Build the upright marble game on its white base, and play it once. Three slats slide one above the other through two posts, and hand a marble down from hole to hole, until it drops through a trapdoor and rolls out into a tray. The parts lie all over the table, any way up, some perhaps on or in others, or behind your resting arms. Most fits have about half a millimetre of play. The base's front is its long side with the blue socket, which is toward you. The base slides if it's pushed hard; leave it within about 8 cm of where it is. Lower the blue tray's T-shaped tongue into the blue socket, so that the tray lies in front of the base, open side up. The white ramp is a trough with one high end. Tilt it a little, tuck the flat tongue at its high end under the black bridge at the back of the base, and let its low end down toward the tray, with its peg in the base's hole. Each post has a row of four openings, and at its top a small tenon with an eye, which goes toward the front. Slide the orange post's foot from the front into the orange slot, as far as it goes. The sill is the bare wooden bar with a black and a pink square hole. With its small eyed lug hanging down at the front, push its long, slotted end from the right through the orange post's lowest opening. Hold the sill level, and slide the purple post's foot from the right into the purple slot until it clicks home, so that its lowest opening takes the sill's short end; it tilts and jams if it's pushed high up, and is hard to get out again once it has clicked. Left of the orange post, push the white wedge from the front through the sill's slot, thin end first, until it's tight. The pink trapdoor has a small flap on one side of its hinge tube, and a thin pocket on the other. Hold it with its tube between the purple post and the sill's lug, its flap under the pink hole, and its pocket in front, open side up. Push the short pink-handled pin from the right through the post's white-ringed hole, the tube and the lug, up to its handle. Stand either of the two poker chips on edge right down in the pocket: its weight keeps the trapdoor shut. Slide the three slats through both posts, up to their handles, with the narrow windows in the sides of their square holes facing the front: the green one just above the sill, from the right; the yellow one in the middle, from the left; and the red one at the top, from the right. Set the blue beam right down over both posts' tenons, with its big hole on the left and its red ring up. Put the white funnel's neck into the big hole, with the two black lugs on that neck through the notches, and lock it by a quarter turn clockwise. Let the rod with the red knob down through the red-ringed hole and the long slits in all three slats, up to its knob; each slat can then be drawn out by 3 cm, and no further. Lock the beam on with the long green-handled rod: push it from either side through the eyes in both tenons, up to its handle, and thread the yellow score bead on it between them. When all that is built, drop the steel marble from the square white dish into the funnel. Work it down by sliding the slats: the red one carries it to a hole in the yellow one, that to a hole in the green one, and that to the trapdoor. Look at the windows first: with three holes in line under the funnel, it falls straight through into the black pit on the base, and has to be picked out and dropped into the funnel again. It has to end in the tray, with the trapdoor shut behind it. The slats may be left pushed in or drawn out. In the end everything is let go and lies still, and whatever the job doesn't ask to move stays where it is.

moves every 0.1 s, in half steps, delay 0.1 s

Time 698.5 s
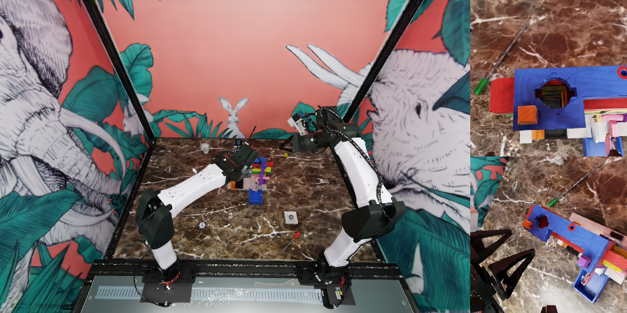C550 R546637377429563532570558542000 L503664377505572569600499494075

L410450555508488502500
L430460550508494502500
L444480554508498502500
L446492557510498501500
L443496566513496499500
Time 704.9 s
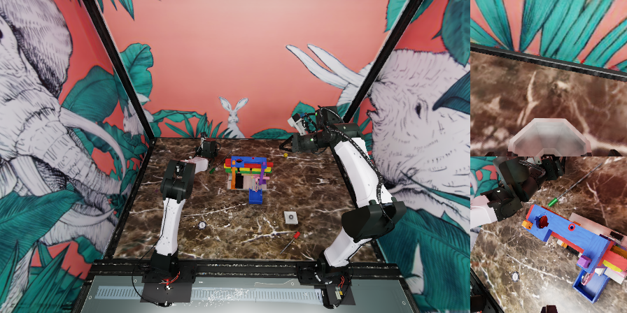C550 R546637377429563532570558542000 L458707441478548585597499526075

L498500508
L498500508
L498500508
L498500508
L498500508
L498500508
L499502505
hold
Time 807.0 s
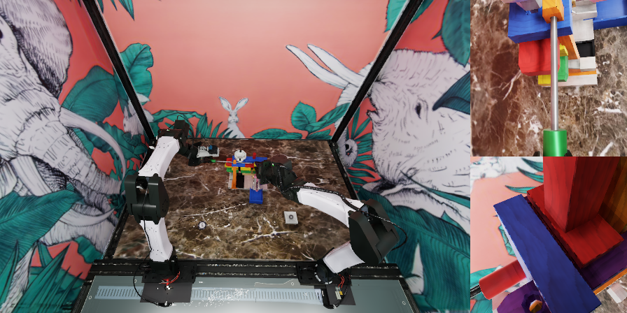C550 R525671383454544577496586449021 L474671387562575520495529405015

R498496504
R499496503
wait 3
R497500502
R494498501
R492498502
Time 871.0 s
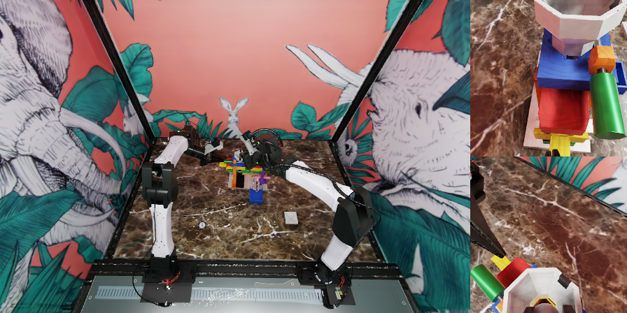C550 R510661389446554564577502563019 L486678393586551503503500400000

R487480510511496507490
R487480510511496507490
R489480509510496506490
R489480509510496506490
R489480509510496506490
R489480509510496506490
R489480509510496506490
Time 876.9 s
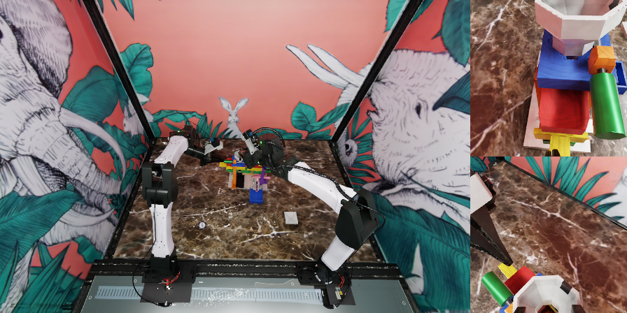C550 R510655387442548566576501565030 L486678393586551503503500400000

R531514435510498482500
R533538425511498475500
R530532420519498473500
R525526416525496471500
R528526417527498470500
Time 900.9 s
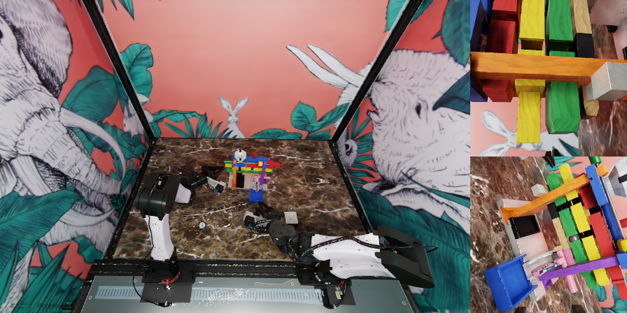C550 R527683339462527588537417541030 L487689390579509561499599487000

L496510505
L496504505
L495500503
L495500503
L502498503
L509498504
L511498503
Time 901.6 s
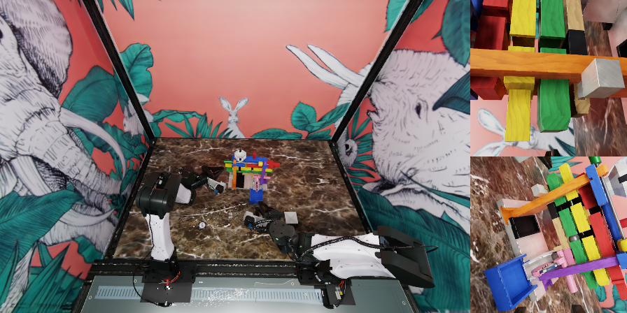C550 R527683339462527588537417541030 L487690391578510561498599486000

L515498503
L516498504
L514498504
L515498505
L515496505
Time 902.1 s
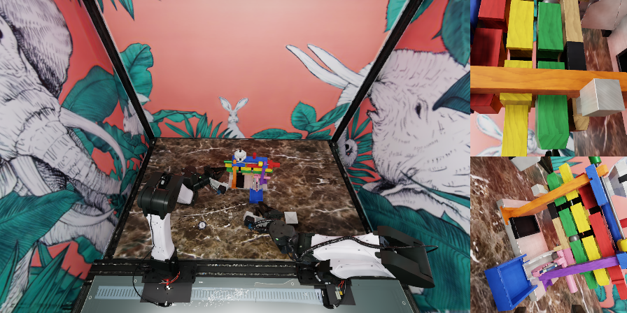C550 R527683339462527588537417541030 L490691390578511561498599486000

L513496506
L516494507
L517494506
L517494506
L519494505
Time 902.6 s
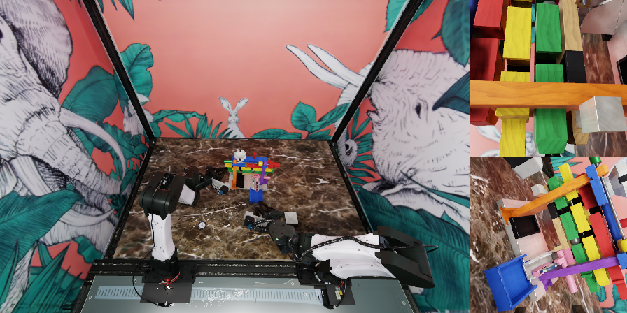C550 R527683339462527588537417541030 L492691390578511562497599486000

L519492505
L517492506
L517492506
L518492508
L517492506
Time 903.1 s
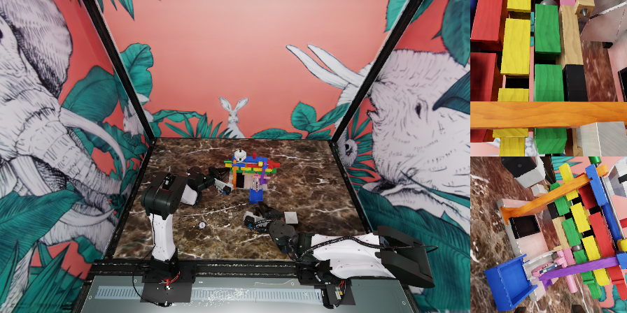C550 R527683339462527588537417541030 L495691390578511562497599486000

L513492506
L507492508
L504494507
L504494507
L504494507
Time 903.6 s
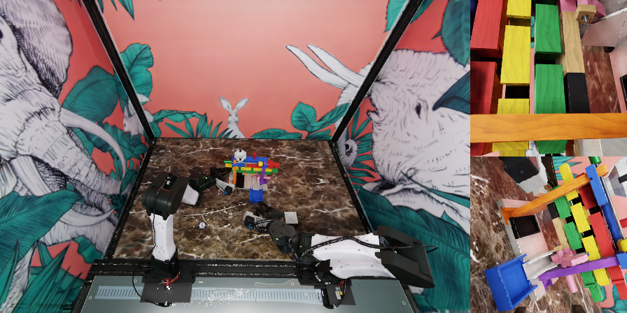C550 R527683339462527588537417541030 L496691390578511562497599487000

L504494507
L504492507
L503494505
L502494503
L502494503
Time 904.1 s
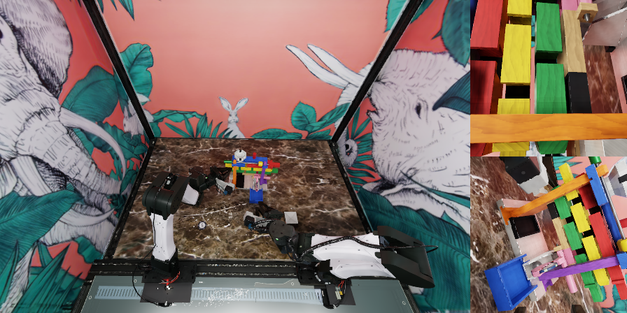C550 R527683339462527588537417541030 L496691390578511562497599487000

L502494503
L502494503
L502494503
L502496503
L504496502
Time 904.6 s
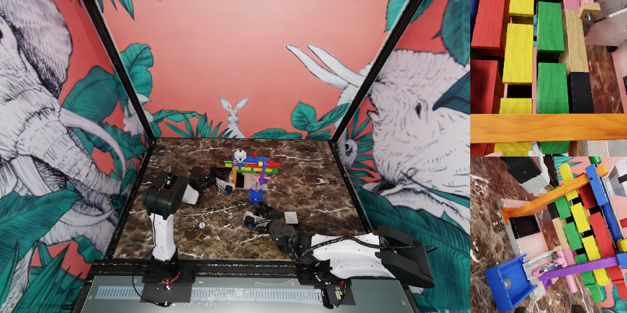C550 R527683339462527588537417541030 L496690390578510562497599487000

hold
hold
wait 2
R498500501500500500531 L487502494
R498500501500500500531 L473504490
R500500500500500500516 L453502475
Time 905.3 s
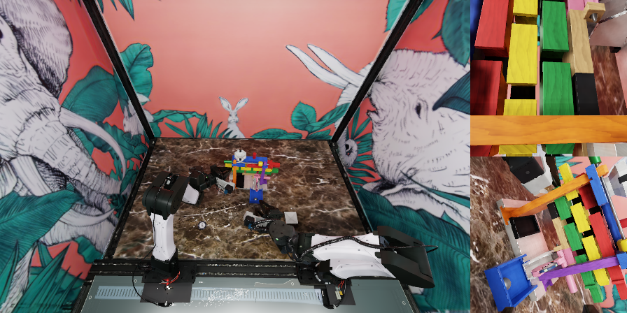C550 R527683339462527588537417541052 L497690391578510562498599487000

L439500459
L433482444503502501540
L436452438509504499540
L456446449513506499540
L458448448512508500521
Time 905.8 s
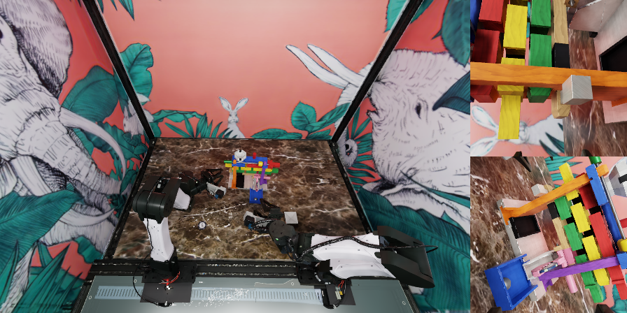C550 R527683339462527588537417541060 L485691384576512564499598482043

L460462447505508501513
L456466445504506502500
L470474457504506502500
L479484461499506503500
L480494463497506502500
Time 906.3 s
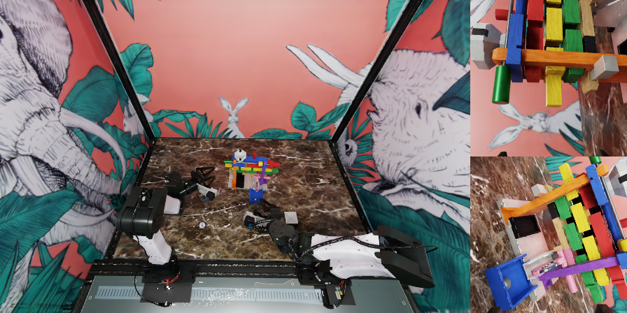C550 R527683339462527588537417541060 L477682377577508564499599488059

L478494462498506504500
L480492466
L483494468
L486498469
L487498470
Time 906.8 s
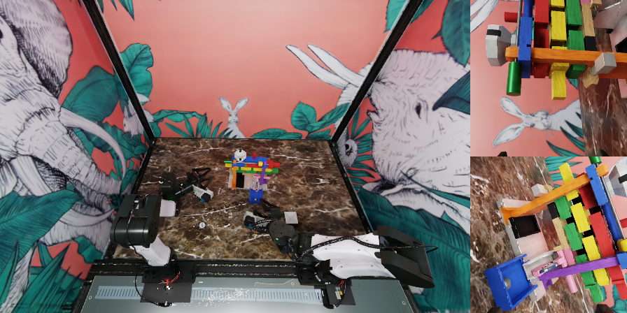C550 R527683339462527588537417541060 L473679374577509563499599487059

L487498470
L488498472
L490500476
L495502480
L496506481
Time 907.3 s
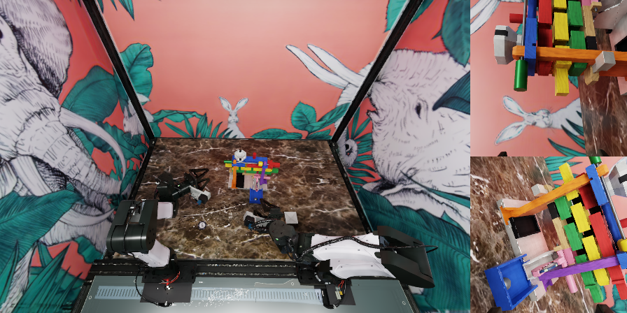C550 R527683339462527588537417541060 L471678372578509562499599487059

L497506483
L497504483
L497504483
L497504483
L497504483
L498502485
L497502488
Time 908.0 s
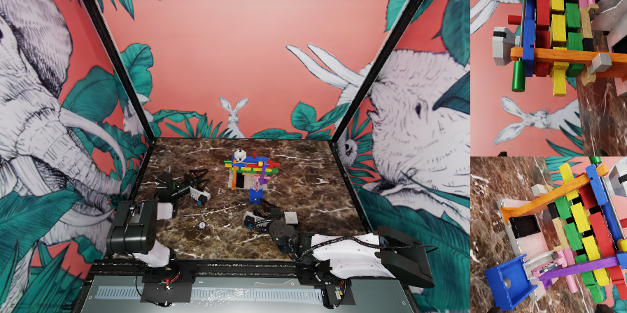C550 R527683339462527588537417541060 L471678371578510562498599486059

L498502489
L499502491
L499502491
L499502491
L499502491
L499502491
L498500492
L497500495
hold
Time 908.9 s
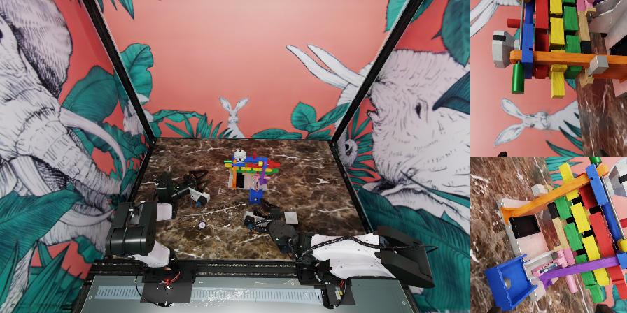C550 R527683339462527588537417541060 L471678370578510561498599487059

hold
hold
hold
hold
hold
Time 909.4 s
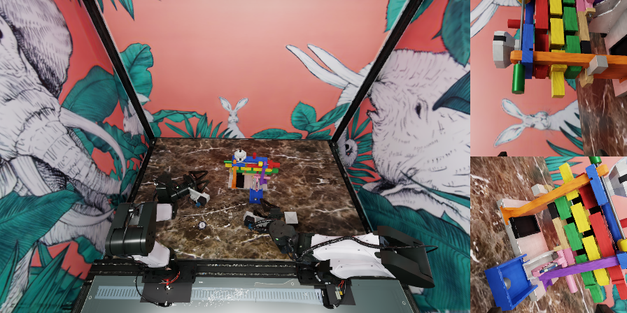C550 R527683339462527588537417541060 L471678370578510561498599487059

hold
hold
hold
hold
hold
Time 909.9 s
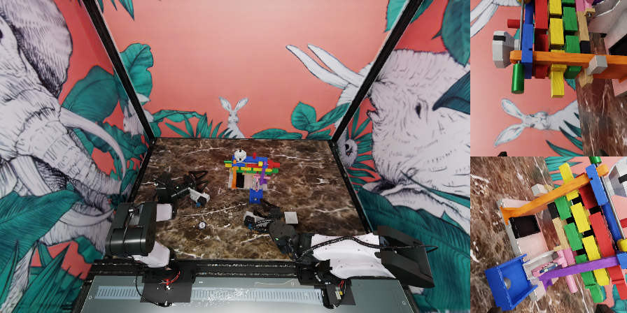C550 R527683339462527588537417541060 L471679370578510561498599487059

hold
hold
hold
hold
hold
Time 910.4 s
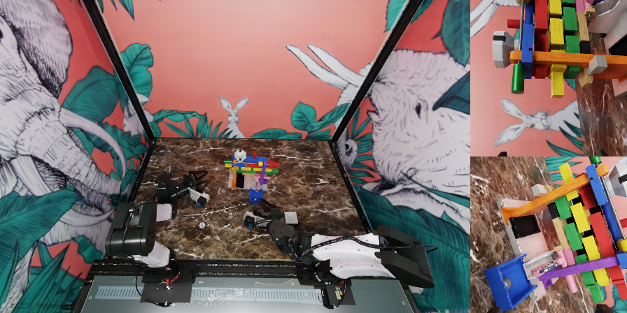C550 R527683339462527588537417541060 L471679370578510561498599487059

done
